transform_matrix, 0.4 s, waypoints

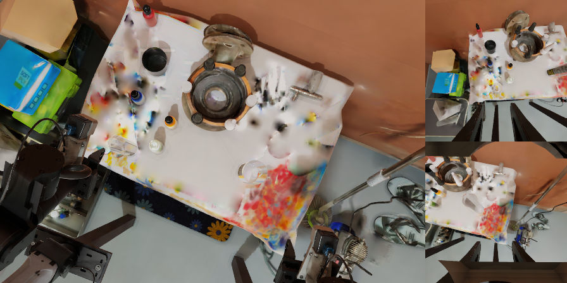R 249 -223 279, 60 9 -80, 15 -99 0, 50. L 285 215 289, 61 -4 -79, -10 -100 -2, 40. Camera 314 -15 972, 9 3 -100, 35 -94 1
right matrix: 0.789 0.154 0.595 0.249 0.123 -0.988 0.092 -0.223 0.602 0.001 -0.798 0.279; gripper: 0.050
left matrix: 0.788 -0.096 0.608 0.285 -0.087 -0.995 -0.044 0.215 0.609 -0.018 -0.793 0.289; gripper: 0.040

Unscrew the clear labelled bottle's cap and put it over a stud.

right matrix: 0.789 0.154 0.595 0.249 0.124 -0.988 0.092 -0.223 0.602 0.001 -0.798 0.278
left matrix: 0.800 -0.126 0.587 0.263 -0.106 -0.992 -0.069 0.221 0.591 -0.007 -0.807 0.282
